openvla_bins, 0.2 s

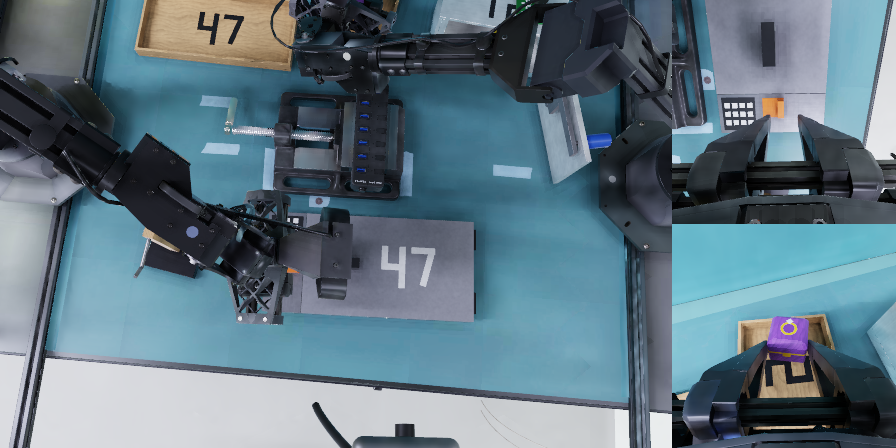R 36 -357 824, 34 -67 66, 92 37 -10, 38. L -64 56 685, 26 21 94, -5 98 -20, 25. Camera 790, 1 -20 -98

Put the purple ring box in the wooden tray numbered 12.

129 126 132 128 128 128 97 128 128 128 128 128 128 88
